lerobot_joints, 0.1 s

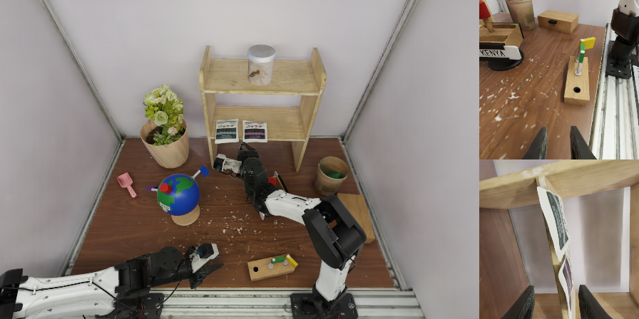R joints 36 103 60 37 25 -76, 471 -51 221, 98 19 -12, 15 -17 97, 43. L joints -70 47 14 7 -1 0, 101 26 120, 31 -85 -43, -94 -34 -1, 25. Camera -125 -42 883, 64 0 -77, 0 -100 0
{"right_j1.pos": 36.3, "right_j2.pos": 102.9, "right_j3.pos": 60.4, "right_j4.pos": 37.3, "right_j5.pos": 25.1, "right_j6.pos": -76.2, "right_grip.pos": 46, "left_j1.pos": -70.5, "left_j2.pos": 46.9, "left_j3.pos": 14.4, "left_j4.pos": 6.9, "left_j5.pos": -0.9, "left_j6.pos": 0.0, "left_grip.pos": 27}

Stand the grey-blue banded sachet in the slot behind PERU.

{"right_j1.pos": 36.6, "right_j2.pos": 106.5, "right_j3.pos": 59.1, "right_j4.pos": 47.1, "right_j5.pos": 21.9, "right_j6.pos": -86.1, "right_grip.pos": 47, "left_j1.pos": -70.5, "left_j2.pos": 46.9, "left_j3.pos": 14.4, "left_j4.pos": 6.9, "left_j5.pos": -0.9, "left_j6.pos": 0.0, "left_grip.pos": 27}
